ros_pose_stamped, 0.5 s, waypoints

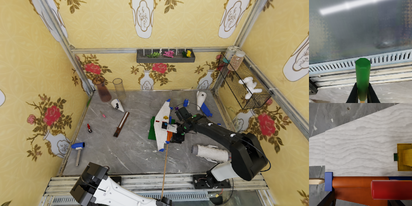R 236 -100 104, 6 45 -89, 98 -21 -4, 70. L -107 -10 104, 13 -3 -99, 19 98 -1, 13. Camera -109 17 849, 64 -1 -77, -2 -100 0
right_pose: {position: {x: 0.2364, y: -0.0999, z: 0.1041}, orientation: {x: -0.760, y: -0.608, z: -0.166, w: 0.161}}
right_gripper: {position: 0.0701}
left_pose: {position: {x: -0.1073, y: -0.0101, z: 0.1039}, orientation: {x: 0.096, y: 0.993, z: -0.011, w: 0.068}}
left_gripper: {position: 0.0134}

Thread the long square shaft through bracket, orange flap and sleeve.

right_pose: {position: {x: 0.2364, y: -0.0999, z: 0.1041}, orientation: {x: -0.760, y: -0.607, z: -0.166, w: 0.161}}
right_gripper: {position: 0.0667}
left_pose: {position: {x: -0.0978, y: -0.0120, z: 0.1028}, orientation: {x: 0.100, y: 0.992, z: -0.010, w: 0.072}}
left_gripper: {position: 0.0000}
